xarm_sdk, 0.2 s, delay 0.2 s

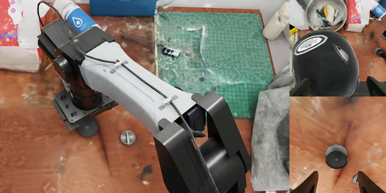R 321 18 56, 1 1 -100, 51 -86 0, 65. L 281 279 299, 47 2 -88, 1 -100 -2, 92. Camera 8 0 798, 43 -13 -89, -6 -99 11
right.set_servo_cartesian([321.5, 17.6, 56.3, -179.8, -0.9, 30.7])
right.set_gripper_position(599)
left.set_servo_cartesian([281.3, 279.4, 299.5, -178.9, -28.0, 0.0])
left.set_gripper_position(849)

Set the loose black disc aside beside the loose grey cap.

right.set_servo_cartesian([315.9, 21.7, 41.4, -180.0, 1.0, 31.7])
right.set_gripper_position(611)
left.set_servo_cartesian([281.4, 279.4, 299.7, -178.9, -28.1, -0.1])
left.set_gripper_position(850)
